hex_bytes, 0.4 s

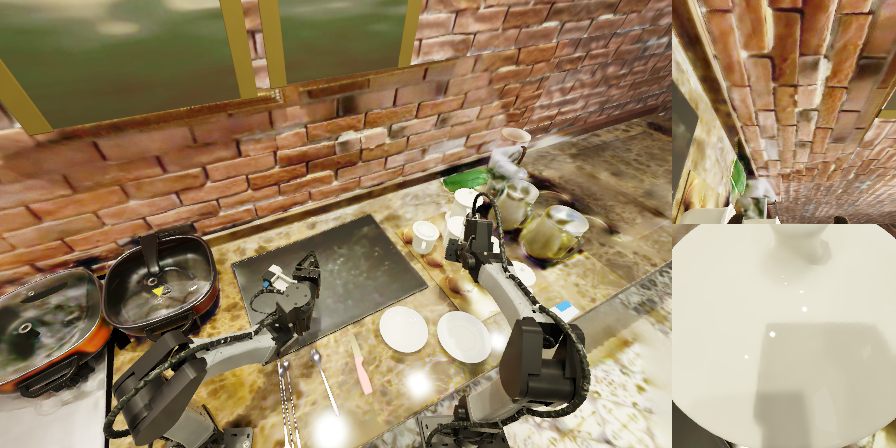R 390 701 570, 20 66 73, 96 0 -26, 12. L -56 647 480, 11 2 99, 1 -100 2, 40. Camera 900, 1 72 69, 100 -1 0

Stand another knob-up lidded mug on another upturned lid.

991628A469578036DCFFF8008008008008008008EA
